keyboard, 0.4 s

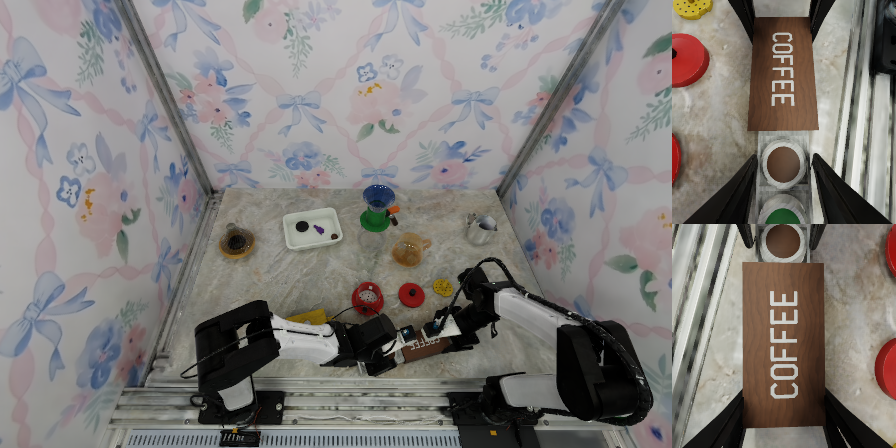R 295 855 284, -42 90 -11, -25 0 97, 66. L 147 850 244, 59 79 15, 26 -1 -97, 56. Camera 879, 1 78 63, 100 -1 0

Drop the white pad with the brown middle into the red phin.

R> x41 L> d1 f1
